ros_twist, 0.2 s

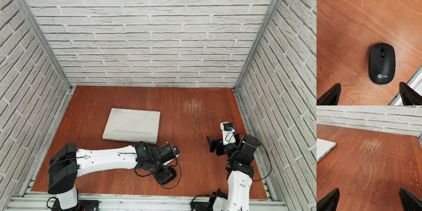R 286 -337 152, 87 24 -43, 26 -97 -1, 88. L 157 -70 82, 19 -24 -95, -83 -55 -3, 87. Camera -133 -76 900, 63 2 -78, 2 -100 -2

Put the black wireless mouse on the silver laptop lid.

right_twist: {linear: {x: 0.000, y: 0.000, z: 0.000}, angular: {x: 0.00, y: 0.00, z: 0.00}}
right_gripper: {position: 0.088}
left_twist: {linear: {x: -0.005, y: -0.004, z: -0.004}, angular: {x: -0.02, y: 0.01, z: -0.02}}
left_gripper: {position: 0.087}
